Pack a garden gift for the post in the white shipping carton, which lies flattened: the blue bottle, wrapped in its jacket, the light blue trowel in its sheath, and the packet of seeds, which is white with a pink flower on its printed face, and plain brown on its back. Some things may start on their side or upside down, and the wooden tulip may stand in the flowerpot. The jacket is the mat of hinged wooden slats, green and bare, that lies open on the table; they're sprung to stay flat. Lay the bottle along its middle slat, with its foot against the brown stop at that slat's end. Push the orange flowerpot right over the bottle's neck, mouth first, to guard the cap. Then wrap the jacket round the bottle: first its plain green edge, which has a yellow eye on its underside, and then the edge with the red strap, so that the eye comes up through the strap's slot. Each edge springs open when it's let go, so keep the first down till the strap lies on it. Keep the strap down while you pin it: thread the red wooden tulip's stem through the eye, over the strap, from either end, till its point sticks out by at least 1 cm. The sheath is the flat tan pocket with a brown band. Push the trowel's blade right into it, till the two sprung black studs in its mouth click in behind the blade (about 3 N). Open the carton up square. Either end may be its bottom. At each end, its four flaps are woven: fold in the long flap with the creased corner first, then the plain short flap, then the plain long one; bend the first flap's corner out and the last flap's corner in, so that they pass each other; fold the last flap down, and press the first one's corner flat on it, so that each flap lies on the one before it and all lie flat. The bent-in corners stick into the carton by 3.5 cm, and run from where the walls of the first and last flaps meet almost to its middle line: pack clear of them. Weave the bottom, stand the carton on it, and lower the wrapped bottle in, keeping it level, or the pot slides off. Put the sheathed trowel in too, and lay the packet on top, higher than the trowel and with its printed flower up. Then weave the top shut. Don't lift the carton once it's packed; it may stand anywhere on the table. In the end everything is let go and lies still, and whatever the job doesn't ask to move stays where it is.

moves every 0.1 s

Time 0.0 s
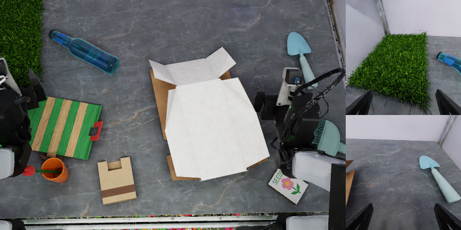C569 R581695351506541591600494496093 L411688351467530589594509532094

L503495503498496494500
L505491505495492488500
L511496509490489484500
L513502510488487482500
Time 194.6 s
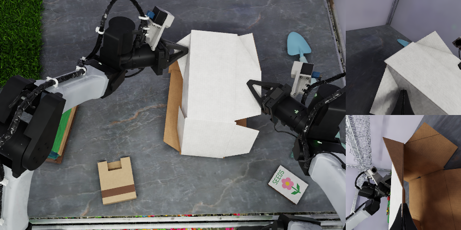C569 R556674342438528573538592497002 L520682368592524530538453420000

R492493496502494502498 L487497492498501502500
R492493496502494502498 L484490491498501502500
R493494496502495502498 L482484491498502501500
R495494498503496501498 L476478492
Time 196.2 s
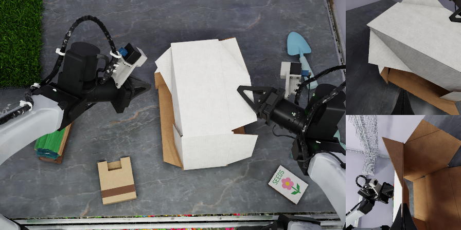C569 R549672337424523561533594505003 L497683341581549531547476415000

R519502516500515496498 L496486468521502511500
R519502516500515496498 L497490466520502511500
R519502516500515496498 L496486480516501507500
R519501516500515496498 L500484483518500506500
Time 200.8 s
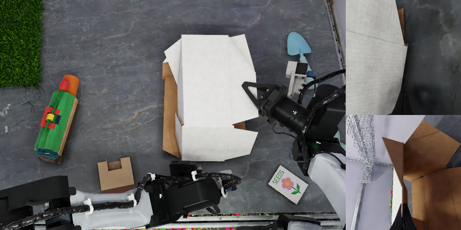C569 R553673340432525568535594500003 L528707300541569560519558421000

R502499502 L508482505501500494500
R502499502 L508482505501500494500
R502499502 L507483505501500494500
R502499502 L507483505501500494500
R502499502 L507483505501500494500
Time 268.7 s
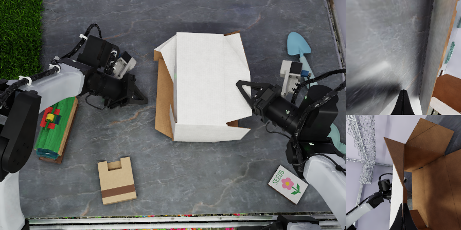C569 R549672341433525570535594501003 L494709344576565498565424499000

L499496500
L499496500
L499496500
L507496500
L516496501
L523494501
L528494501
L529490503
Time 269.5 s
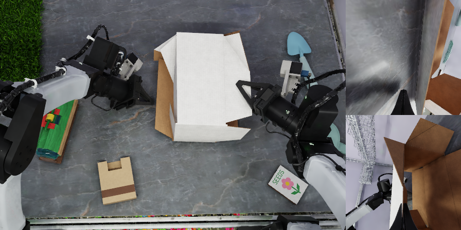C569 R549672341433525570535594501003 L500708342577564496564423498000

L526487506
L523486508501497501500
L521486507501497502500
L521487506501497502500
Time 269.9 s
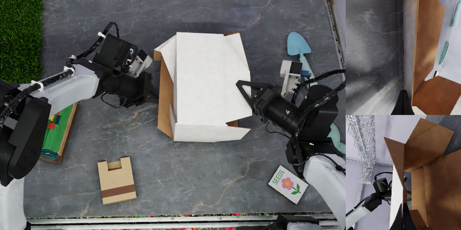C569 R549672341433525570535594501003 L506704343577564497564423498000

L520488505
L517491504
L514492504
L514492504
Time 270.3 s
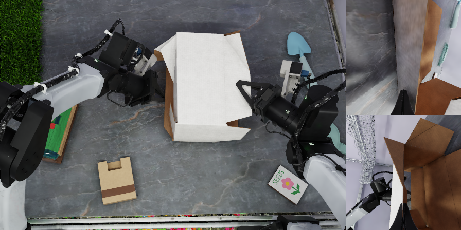C569 R549672341433525570535594501003 L508703343576565498565424499000

L516491504
L518490504
L519489504
L518490504
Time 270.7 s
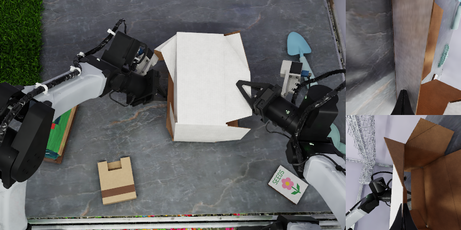C569 R549672341433525570535594501003 L509702343574567498567426501000

L518490504502501497500
L518490504503501497500
L517490504503501496500
L517490504503501496500
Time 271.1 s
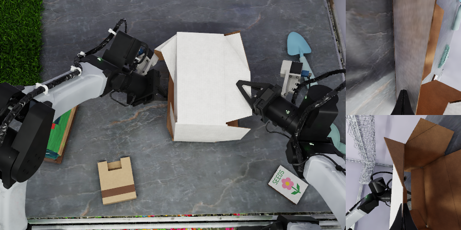C569 R549672341433525570535594501003 L509702343574567498567426501000

L517490504503502496500
L517490504503502496500
L517490504503502496500
L517490504503502496500
L517491504503502496500
L517491504503502496500
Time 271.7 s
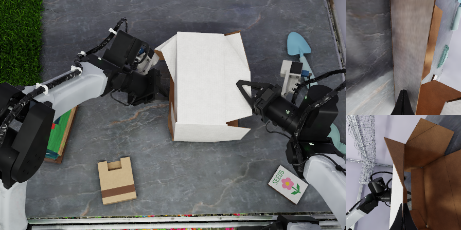C569 R549672341433525570536593501003 L510702343574567499567426501000

L515492503503502497500
L512496503502501497500
L511497503
L511497503
L511497503
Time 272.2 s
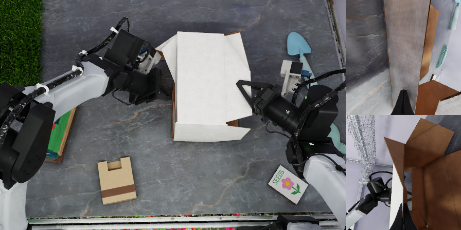C569 R549672341433525570536593501003 L511700343575566499566425500000

L511497502501501498500
L510497502
L506500502
L505501501
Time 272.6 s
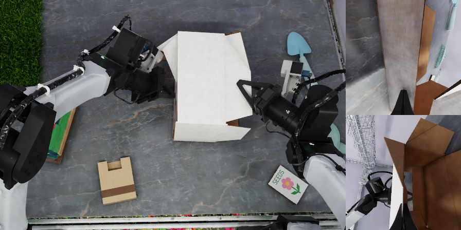C569 R550672341434525571536593500003 L513699344575566499566425499000

L505502501
L505502501
L504502501
L504502500
L504502500
L504502500
L504502500
L504502500
L504502500
L490498497500501497500
L475495494500502496500
R498500499 L475495494500502496500
L472485493499501497500
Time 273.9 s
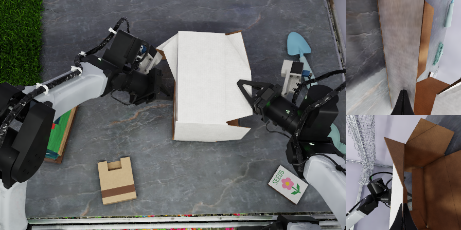C569 R550672341434525571536593500003 L511699343578562497562422498000

L469473498500499498500
R498500499 L471453507501498496500
R498500499 L474439514500497494500
L477447525499497493500
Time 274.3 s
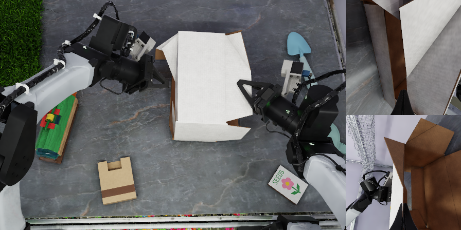C569 R550672341434525571536593500003 L508685348584555499555417495000

L478460531497497494500
L477481524495497496500
L476501526491497497500
L475515527488497498500
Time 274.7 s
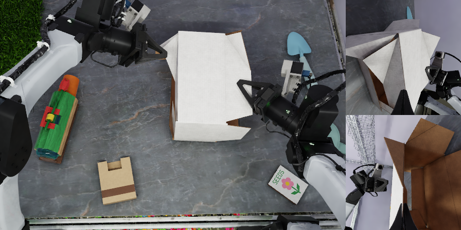C569 R550672341434525571536593500003 L506672359589545503545411492000

L475516531489496498500
L474516534492496496500
L475516536495496495500
L477519538496496494500
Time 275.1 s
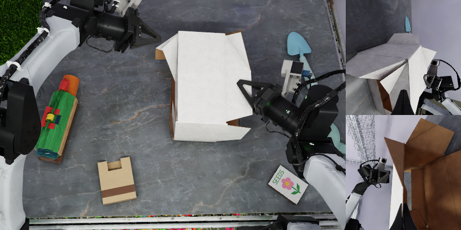C569 R550672341434525571536593500003 L503673371592539503539408494000

R498500499 L478531536495496494500
R498500499 L478539532495496493500
R498500499 L479541527495496494500
L481541519495496495500
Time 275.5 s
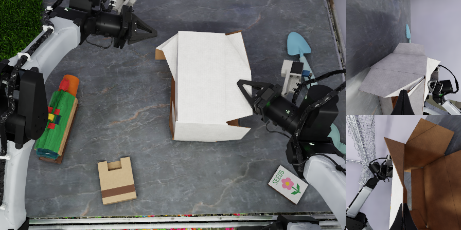C569 R550672341434525571536593500003 L500683380595531504531405496000

R498500499 L483536513495496496500
L485532508496497497500
R498500499 L485532504495497498500
L483535503493496500500
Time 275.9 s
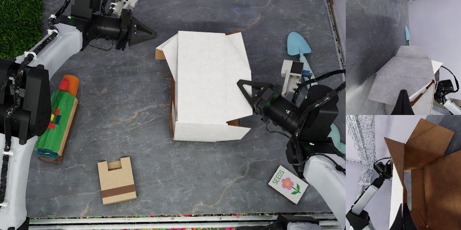C569 R550672341434525571536593500003 L500688382597526504526404494000

L482535503492495501500
L482532503492495501500
L482530503493495501500
L482527502493496502500
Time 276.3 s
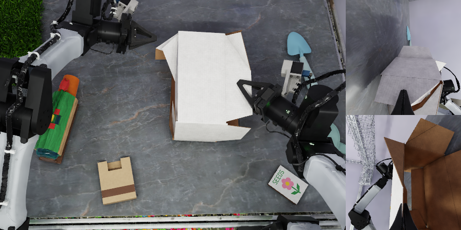C569 R550672341434525571536593500003 L500692383597524504524403495000

R498500499 L486523502493495504500
L489519502492495506500
L489518502493495505500
R498500499 L488518503493494505500
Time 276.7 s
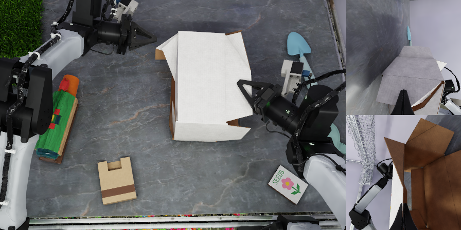C569 R550672341434525571536593500003 L500692383597524504524403495000

R498500499 L486518504493494505500
L486518504494494505500
L486518504494494505500
L486518504494494505500
L486518504494494505500
L486518504494494505500
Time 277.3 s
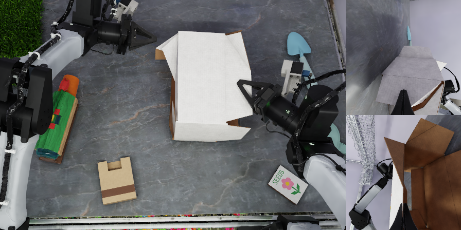C569 R550672341434525571536593500003 L500692383597524504524403496000

L486518504494494505500
L489517502494495505500
L490514501494496504500
L492510501496498503500
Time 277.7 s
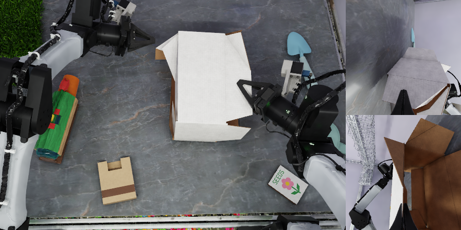C569 R550672341434525571536593500003 L499695383596527506528404500000

L494507500497499502500
R498500499 L495506500
L495504501
L496503502
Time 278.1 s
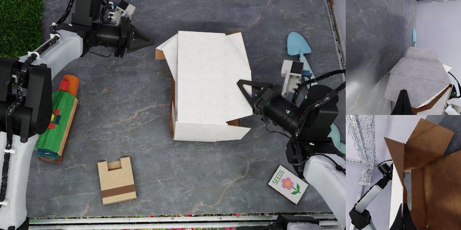C569 R550672341434525571536593500003 L499696383596528506528404502000

L496503502
L496503502
L496503502
L496503502
L496502502
R498500499 L496503502
L496503502
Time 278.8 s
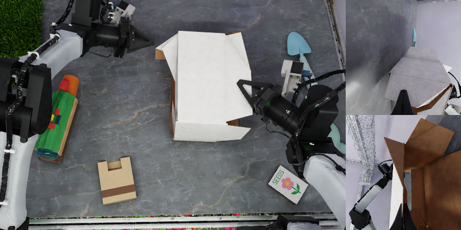C569 R550672341434525571536593500003 L498696382596529506529404503000

L496502502
L497502502
L497502502
R498500499 L497502502
L497502502
L497502502
L497502502
L498501502
hold
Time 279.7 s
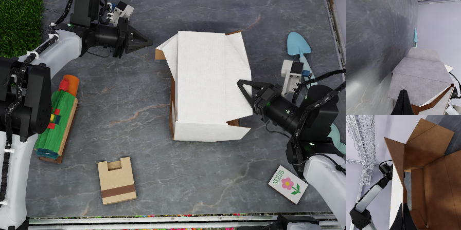C569 R550672341434525571536593500003 L497697383595529506529404503000

hold
R498500499 L501498501
L501498501
hold
hold
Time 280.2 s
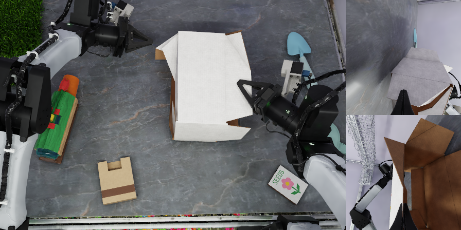C569 R550672341434525571536593500003 L497697383595529506529404502000

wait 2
L511506503501499500500
L522511506
L524506500
L524498490501499500500
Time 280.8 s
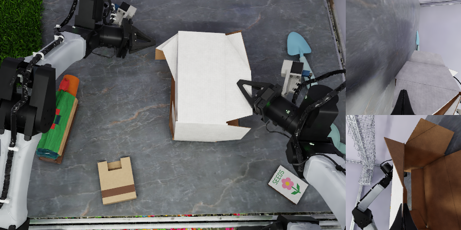C569 R550672341434525571536593500003 L499700385595530508530405503000

L519491479
L513487474
L510475476505499498500
L511473476505500497500
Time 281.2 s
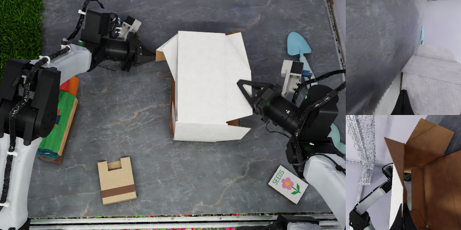C569 R550672341434525571536593500003 L503705376594532507532405506000

L516472476506500497500
L520472477506500497500
L524472479506500496500
L527472482505501496500
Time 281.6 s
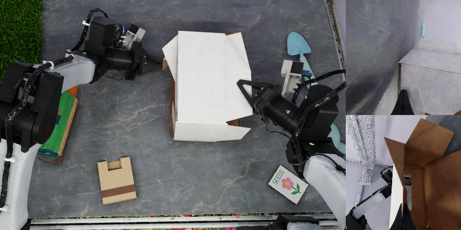C569 R550672341434525571536593500003 L507705370594532508532405506000

L525478486504501497500
L521482489503501497500
R498500499 L519486489502501498500
R498500499 L517488489
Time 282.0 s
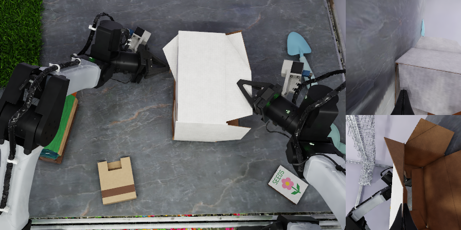C569 R550672341434525571536593500003 L510705368594532509532405506000

R498500499 L515489489
R498500499 L512482492502502497500
R498500499 L510476494503503496500
R498500499 L509476494503503496500
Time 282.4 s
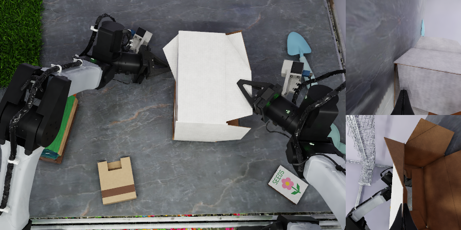C569 R550672341434525571536593500003 L511705368594532509532405505000

R498500499 L509476494503503496500
R498500499 L509476494503503496500
R498500499 L509476494503503496500
R498500499 L509476494503503496500
R498500499 L509477494503503497500
R498500499 L508478494503503497500
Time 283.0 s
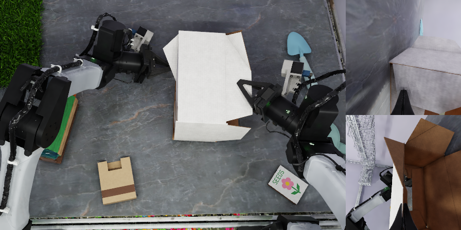C569 R550672341434525571536593500003 L512703367595531508531405505000

R498500499 L506483495503503497500
R498500499 L502490497502502498500
R498500499 L501495498
R498500499 L501495498
